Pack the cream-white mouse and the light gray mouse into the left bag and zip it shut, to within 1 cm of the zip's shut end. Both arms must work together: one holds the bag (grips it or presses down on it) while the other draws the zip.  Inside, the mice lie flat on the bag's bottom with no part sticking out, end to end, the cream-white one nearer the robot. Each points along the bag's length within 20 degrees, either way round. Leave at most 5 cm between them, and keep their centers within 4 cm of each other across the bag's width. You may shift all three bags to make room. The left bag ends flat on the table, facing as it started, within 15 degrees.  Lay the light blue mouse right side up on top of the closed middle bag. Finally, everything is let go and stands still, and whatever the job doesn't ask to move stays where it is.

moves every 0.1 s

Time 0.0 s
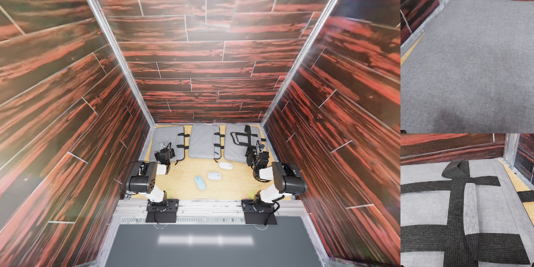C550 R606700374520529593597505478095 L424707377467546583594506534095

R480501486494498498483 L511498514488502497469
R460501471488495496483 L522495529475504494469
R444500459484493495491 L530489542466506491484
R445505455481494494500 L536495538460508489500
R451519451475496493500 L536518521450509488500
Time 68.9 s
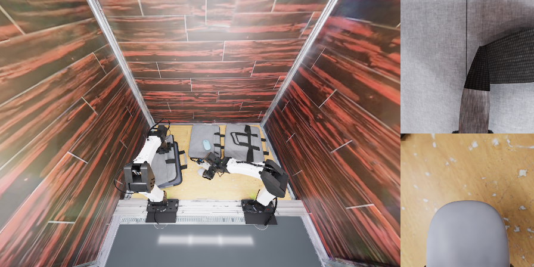C550 R504709330454588509550518585056 L434688361493599515597504522017

R445485559492532514490 L505478492502502496490
R445485559491533514490 L506482494502502496490
R446485559490533515490 L507483495502502496490
R447485559490532515490 L507483495502502496490
R448485559490532515490 L507483495502502496490
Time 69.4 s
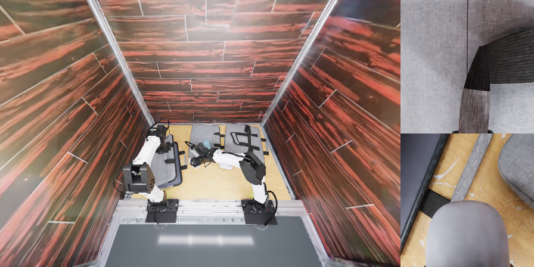C550 R483708352447583517574536557056 L433686360493599515597504522017

R448486556490530515490 L507485496502502496490
R449488551489529514490 L506490498502502497490
R453493534491522510490 L505495501502502498490
R457497519494516507490 L503499503
R459501504496510503490 L502500504
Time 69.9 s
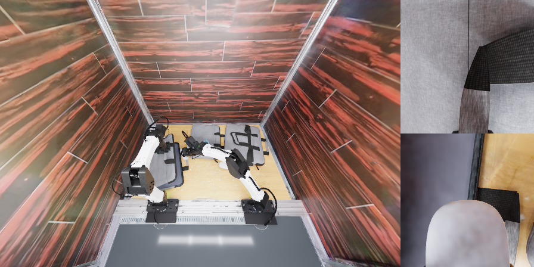C550 R463708368442578524581551530056 L435683358496599515598501521017

R454502493498505502490 L501500503
R456506490500503501490 L501500503
R463511491 L500500503
R476520496500503499490 L500500502
R483525501501503500490 L500500503
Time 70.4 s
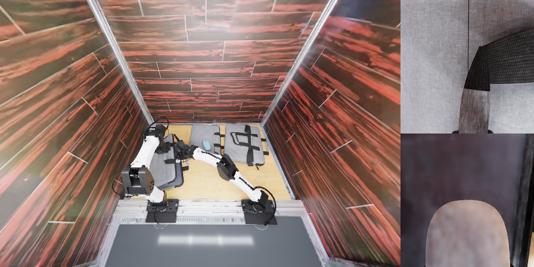C550 R448713364442578523581552527056 L435683358496599515598501520017

R486519501 L500500503
R485511501503502502490 L500500502
R484500504504502503490 L500500502
R487498504504502503490 L499500502
R492498504503501502490 L499500502
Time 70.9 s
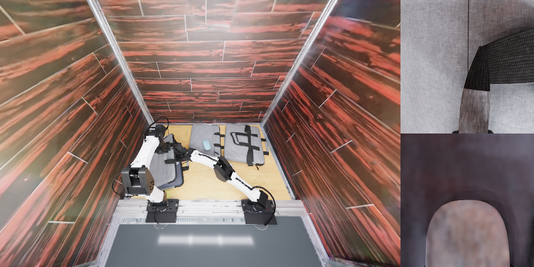C550 R445720363443579524581552527056 L435683358496599515598500520017

R496498503 L499500502
R496498503 L499500502
R496498503 L499500502
R496497503 L499500502
R496498503 L499500502
R496498503 L499500502
R497498502
R497498501
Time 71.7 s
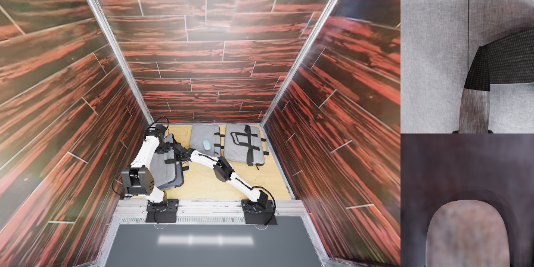C550 R444720364443578525582551527056 L435683358496599515598500520017

R498497501
R498498501
R498498501
R498498501
R499498500
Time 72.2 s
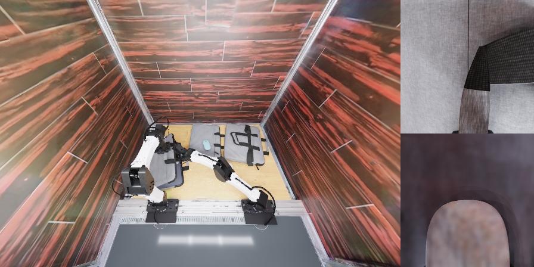C550 R444720364442578525581552527056 L435683358496599516598500520017

R499498500
R500498500
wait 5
R500499500500500500514
R500499500500500500512
R500499500500500500509
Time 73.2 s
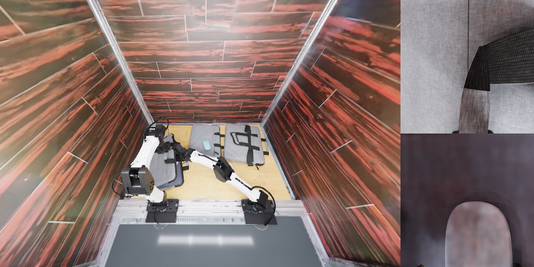C550 R443720364441577526581553527067 L435683359496599516598500520017

R503501500
R503501500
R503502500
R503501500499500499505
R503501500499500499505
R503502499
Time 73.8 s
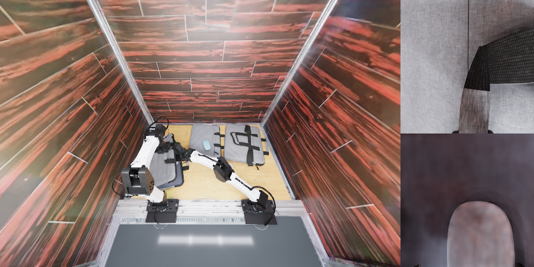C550 R442719364441576526580553528071 L435683359496599516598500520017

R504502500
R504503499
R504503499
R511489495
R519475492
R537469495
R546462502
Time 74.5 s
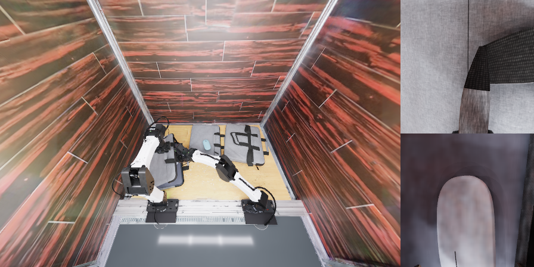C550 R451717360445581523583549526071 L435683359497599517598500520017

R558463511503500503500
R558463519505499506500
R555465514509493506507
R551467504512486504507
R550472496514479502500
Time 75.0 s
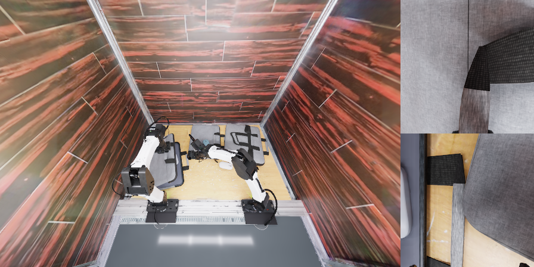C550 R483712362451584523586543526078 L435683359497599517598500520017

R549475491516474500500
R552479490517471498500
R554481490517470497500
R555483491517469497500
R556485489516468496500
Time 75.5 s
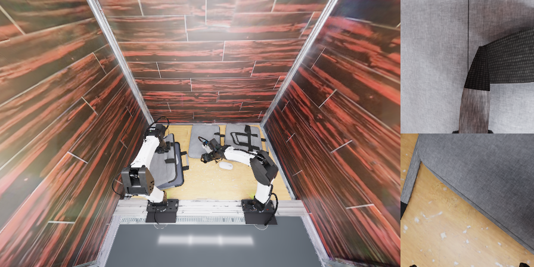C550 R510708357452586520578531555078 L435683359497599517598500520017

R558488486515467495500
R560491484514467494500
R561493482513466494500
R561494481512466494500
R561494480511465495500
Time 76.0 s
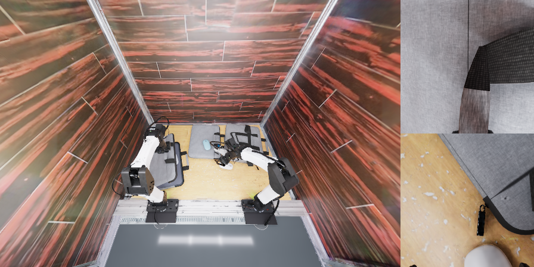C550 R538706353456588517559514580078 L435683359497599517598500520017

R561495478510465495500
R553496479509467496500
R544497479508469497500
R529497482506473499500
R518497484504477500500
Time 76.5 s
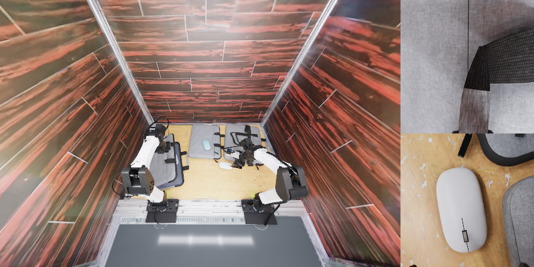C550 R561705348460591512535503594078 L435683359497599517598500520017

R506497488502484502500
R498497491501489503500
R494496494501493504500
R493495496501495504500
R493495497501496505500
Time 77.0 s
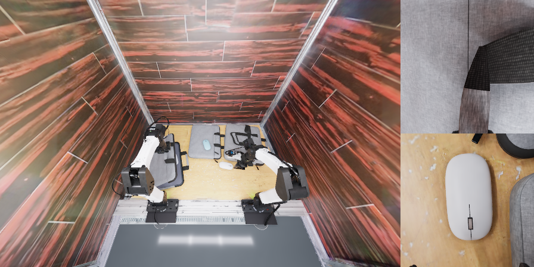C550 R563705346460591509525501597078 L435683359496599517598500520017

R493495497501497505500
R494496498500498504500
R496498498
R498500499
hold
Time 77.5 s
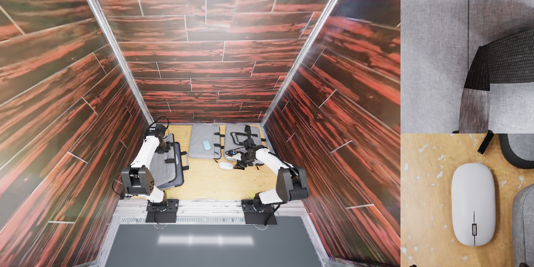C550 R561704345456589509523502597078 L435683359496599517598500520017

hold
hold
hold
R489505503500500499492
R477509506500499499492
R468513510500499499495
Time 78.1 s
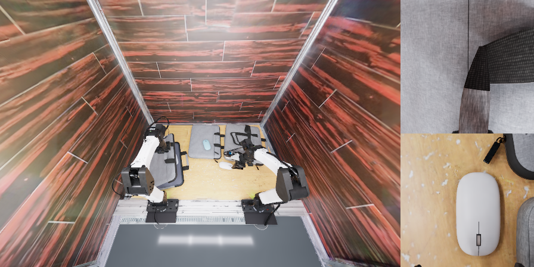C550 R556705345455589507519503598071 L435683359496599517598500520017

R466516515
R474517518502503499500
R480517521504504499500
R489520520505504499500
R496525517504504498500
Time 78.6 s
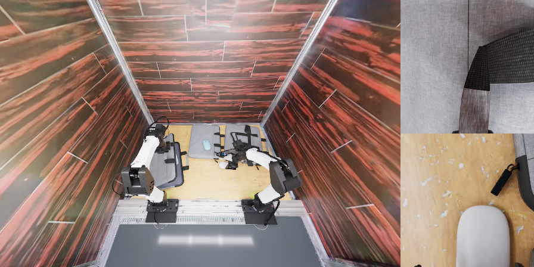C550 R547712347454589505518504598071 L435683359496599517598500520017

R500530512503503498500
R502532510503503498500
R501527510503502498500
R501522511504502498500
R501516511503502498500
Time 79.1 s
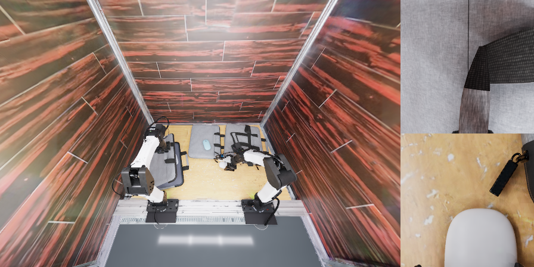C550 R547720348454589506519503598071 L435683359496599517598500520017

R502515507502502498500
R503512505501502497500
R503509505501502497500
R503507505501502498500
R503507505501502498500
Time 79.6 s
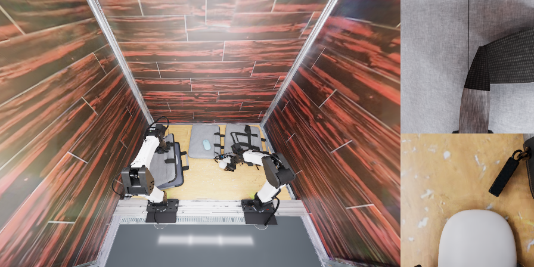C550 R547722349454589506519503598071 L435683359496599517598501520017

R503507505501502497500
R503507504501502497500
R503506504501502498500
R502503503
R501501502
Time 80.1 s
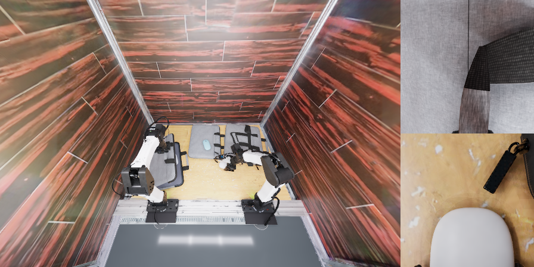C550 R547724349456589507520502598071 L435683359496599516598501520017

hold
hold
R500500501500500499475
R500500501500500499475
R500500500500500500487
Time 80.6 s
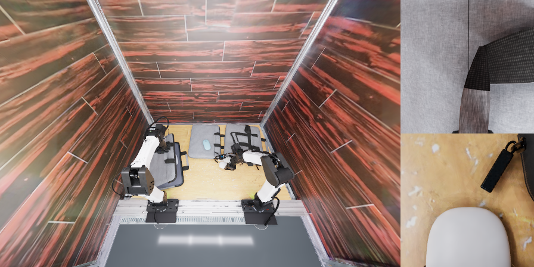C550 R548724350456590508521501598057 L435683359496599516598501520017

R500500500500500500490
R500500500500500500490
R500500500500500500490
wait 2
R500476497
R500452495
R495433494500502501490
R489422495501503502490
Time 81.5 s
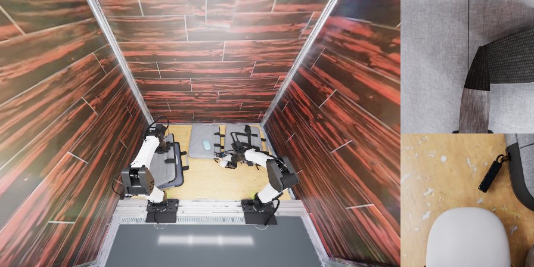C550 R547712350457590510522500598057 L435683359496599516598501520017

R468445488496512505490
R451472481490521506490
R437491478486528508490
R431494486487534510490
R428495496488539512490
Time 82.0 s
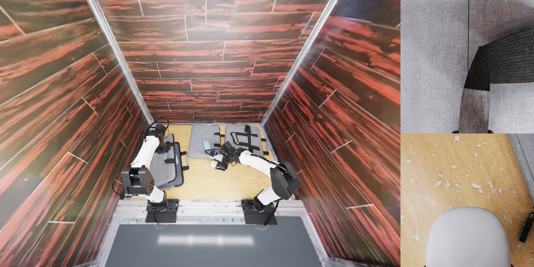C550 R529704342455589509538510592057 L435683359496599516598501520017

R426494502489541514490
R422489506490542516490
R419483508491541518490
R417481508491541520490
R417482506491540520490
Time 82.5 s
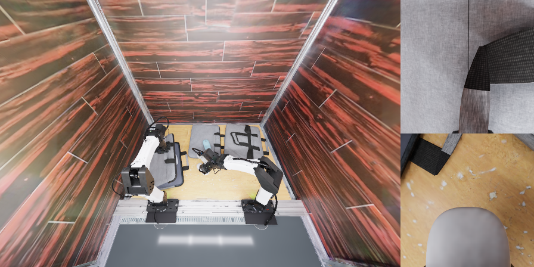C550 R498708337452586515573530561057 L435683359496599516598501520017

R418483505490539521490
R418484504490537521490
R425484504493530518490
R431485504495523515490
R438487504499515512490
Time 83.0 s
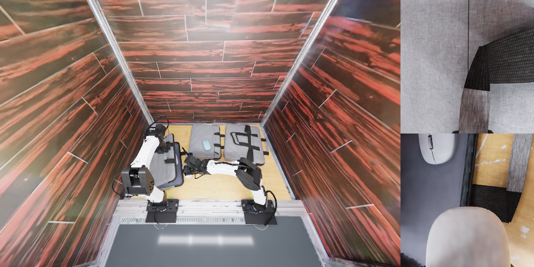C550 R470710334446581523583547529057 L435683359496599516598501520017

R442490503501510509490
R449496501502507506490
R455501499502505504490
R467511499502503503490
R475517501502502503490
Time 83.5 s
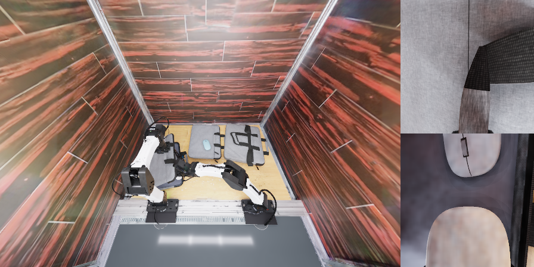C550 R454717333447581525584548523057 L434683359495599516598502519017

R477510501503501505490
R476502503504501506490
R479495504504501506490
R483497504503501505490
R488497503503501504490
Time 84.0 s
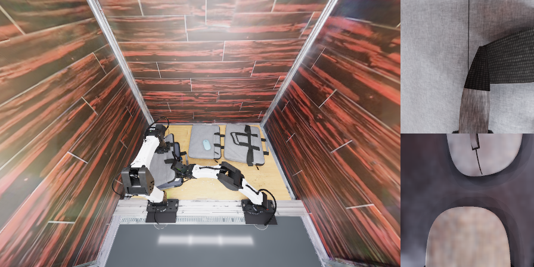C550 R449721333445579526583550523057 L434683359495599516598501519017

R490497502503501503490
R491497502503500503490
R492497502502500502490
R492497501502500502490
R492497501502500502490
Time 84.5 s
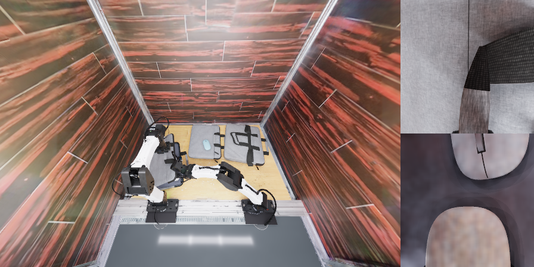C550 R448721333445579527583550524057 L435683359496599516598501520017

R494498501
R496498501
R497498501
R498498501
R499498501
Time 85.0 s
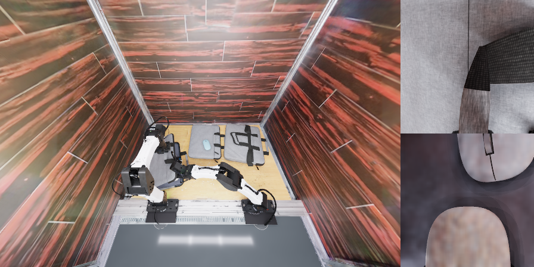C550 R447721333444578528583551524057 L435683359496599516598501520017

R499498500
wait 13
R500498501500500501514
R500498501500500501512
R500499501500500500508
R503502500
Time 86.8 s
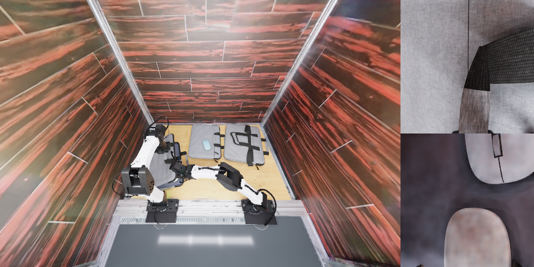C550 R446720333443577528582552524067 L435683359496599516598501520017

R503502500
R503502500
R503502500500500499505
R503502500500500499505
R503502500
R504503500
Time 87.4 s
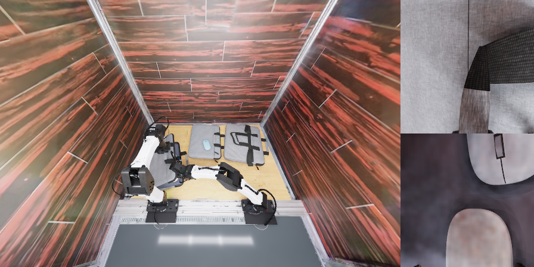C550 R446719333442576528581553525071 L435683359496599516598501520017

R504503500
R504503500
R512489496
R520475493
R539468495
R550462499
R557460505503499503500
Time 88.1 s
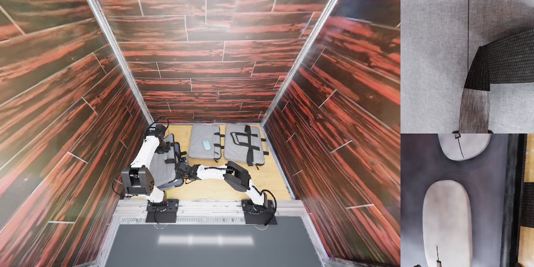C550 R461715330448581527585547524071 L435683359496599516598500520017

R558463510505497504500
R542469510512491504500
R525474506519484504500
R509478504525479502500
R503481503529477501500
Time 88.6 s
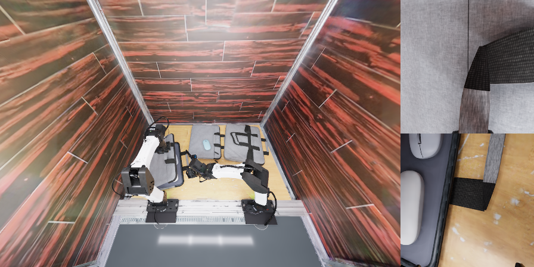C550 R481711332448579532583538540071 L435683359496599516598500520017

R500479506534476499500
R499477507537476498500
R496475507536477498500
R495474507533480499500
R493475507527484501500
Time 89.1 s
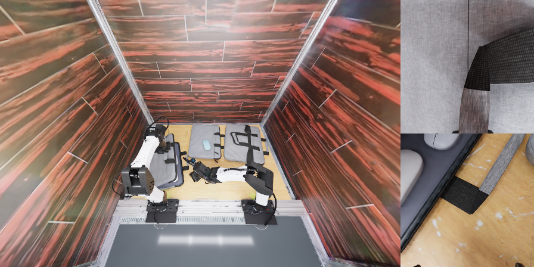C550 R485711333446572543570510571071 L435683359496599516598500520017

R492476506522488502500
R490476504515492504500
R490477502510496506500
R490479501506498507500
R491480500505499507500
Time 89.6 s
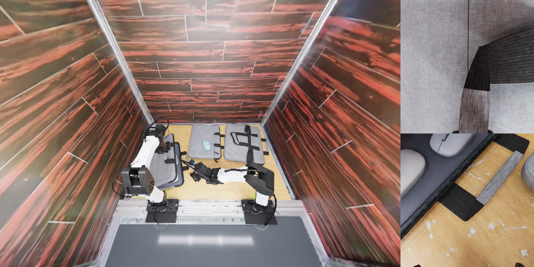C550 R485709335444569547564499577071 L435683359496599516598500520017

R492482500504499507500
R492482500503499507500
R493484500502499506500
R494489500501499505500
R497495500
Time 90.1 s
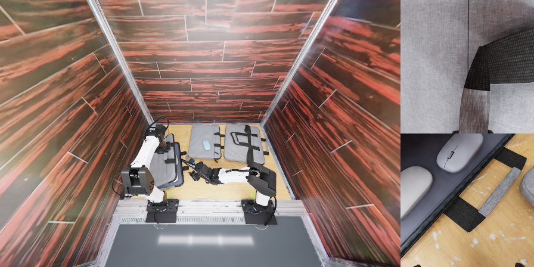C550 R483705335440564549563500578071 L435683359496599516598500520017

R498500499
R500502498
R500502498
R500502498
R500502499
R500502499
R501502499
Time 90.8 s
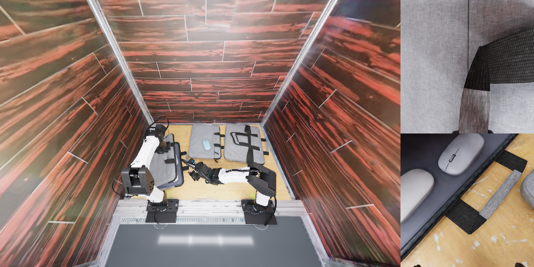C550 R482705335440563549563500578071 L435683359496599516598500520017

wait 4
L503505501
L505511502
L506519503
L508524505
L507528507
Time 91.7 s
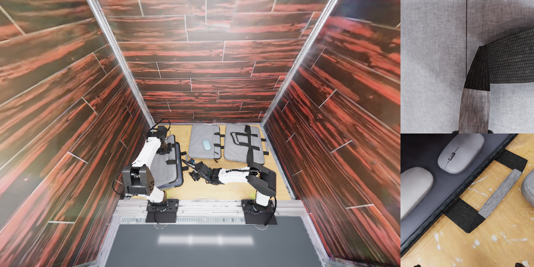C550 R483705335440563548563500578071 L437688359497599516598500519017

L506531509
L504535513
L501537516
L498538518
L496538518
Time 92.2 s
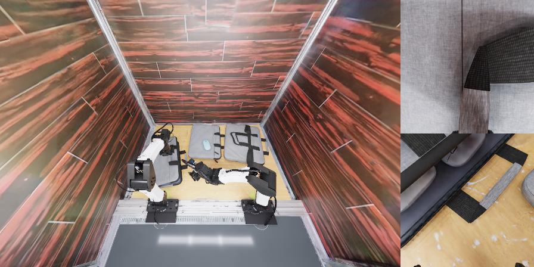C550 R483705335440563548563500578071 L438700364497599516598500518017

L493537519
L490536520
L487533520
L486532520
R479496500502494503511 L487527517
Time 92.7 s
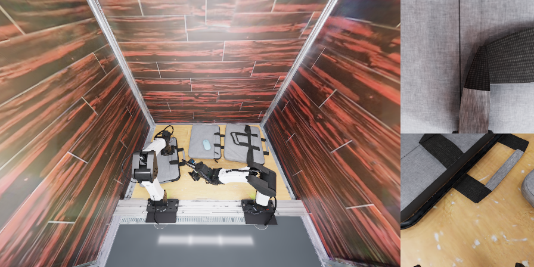C550 R483705335439563548562500578074 L435712371496599516598501520017

R459491501504487507511 L488523516
R439487502506482511506 L492514511
R429484502508479514500 L495508507
R430486502508480515500 L498503505501500499526
R432488502509481515500 L499502504500500499526
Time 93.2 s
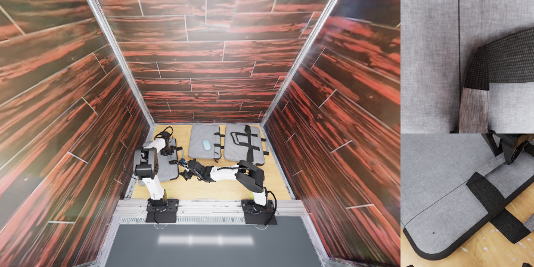C550 R463703336425554538546502589082 L432717373496599516598501519031

R441503506507486512500 L499502504500500499521
R450517509505491509500 L499502502
R458529510503495505500 L499486505500499499489
R463534512502497504500 L499469508501499499489
R472527510502498504500 L495469529503500500493
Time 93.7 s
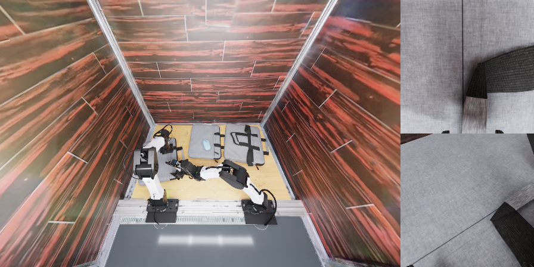C550 R446713339419548532538501593082 L431712378496598519598501520031

R479520507502499504500 L492479544505500501500
R486511505502499504500 L489495555505500501500
R487506505502499504500 L488507557504500501500
R495519502500500500500 L487508560505500502500
R502534499499500495500 L487504564508501502500
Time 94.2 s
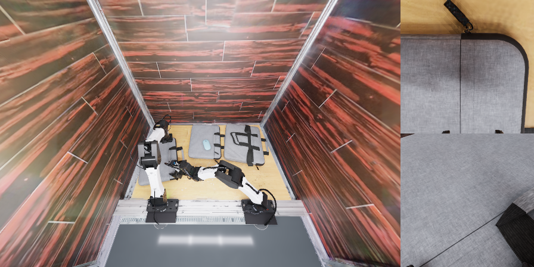C550 R444716340418547532537501593082 L427709404494595530598500520031

R514559494496500487500 L489501558508501502500
R526584490492500479500 L490501550507501502500
R544613482488500470500 L493502535504500501500
R563642475484500460500 L495503523502500501500
R563639475484500460500 L497504509
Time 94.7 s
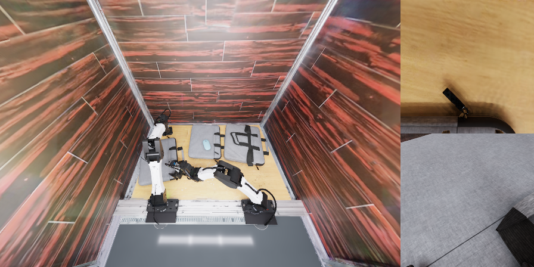C550 R443717340416544533537500593082 L424708422493591540598499519031

R563636475484500460500 L499505501
R564636475484500459500 L500505497
R564635475483500458500 L500504497
R564635475483500458500 L499504497
R564635475483500458500 L500504497
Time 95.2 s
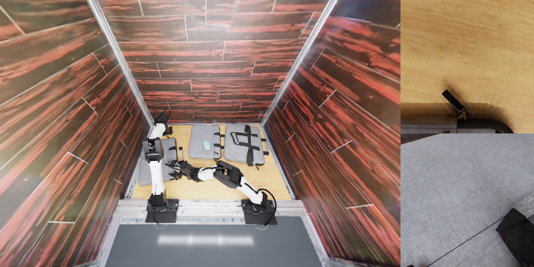C550 R443717340416542533537500593082 L424708423493591540598499519031

R564635475483500458500 L500504498
R564635475483500458500 L500503499
R564635475483500458500 L499502500
R564635475483500458500
R564635475483500458500
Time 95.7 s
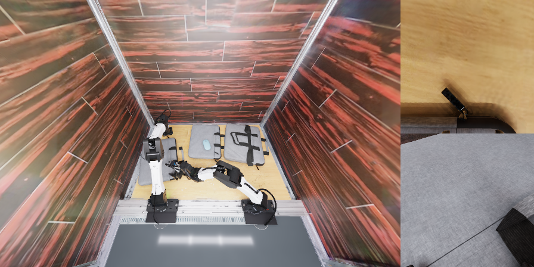C550 R443717340416542533537500593082 L424710422493592538598499519031

R564635475483500458500
R564635475483500458500
R564635475483500458500
R564635475483500458500 L496506502500487500500
R564635475483500458500 L491514503499474499500
R564635475483500458500 L488521504500463498500
R564635475483500458500 L486526502500457498500
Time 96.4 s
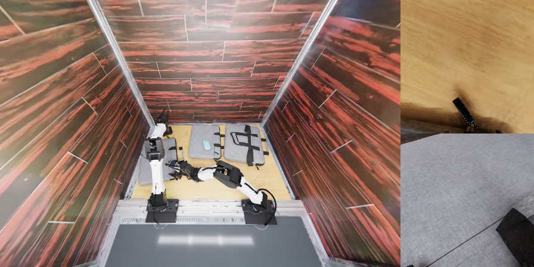C550 R443717340416542533537500593082 L421712424486592537593499536031

R564635475483500458500 L490522499501462499500
R564635475483500458500 L494515499502468500500
R564635475483500458500 L498507497502479500500
R564635475483500458500 L499501499502487500500
R564635475483500458500 L499505500501493500500
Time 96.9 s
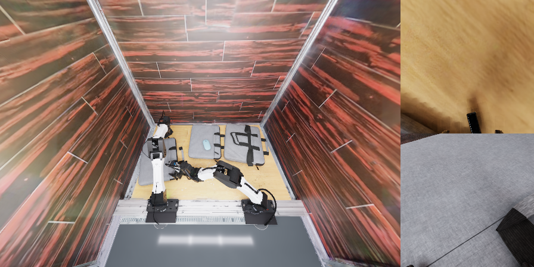C550 R443717340416542533537500593082 L417718424475592532575498566031

R564635475483500458500 L499509501500496500500
R564635475483500458500 L498515503
R564635475483500458500 L497518504
R564635475483500458500 L497516505
R564635474483500458500 L498512504
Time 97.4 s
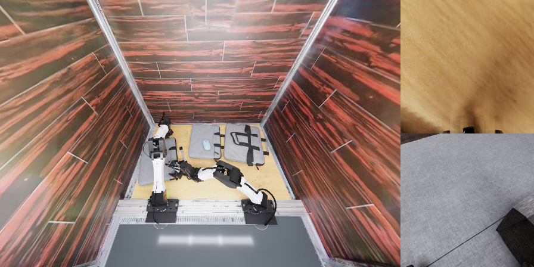C550 R443717340416542533537500593082 L417722426475591531575498567031

R564635475483500458500 L499510501
R564635475483500458500 L499508499
R564635475483500458500 L499507498
R564635475483500458500 L499507498
R564635475483500458500 L499507498
R564635475483500458500 L499507498
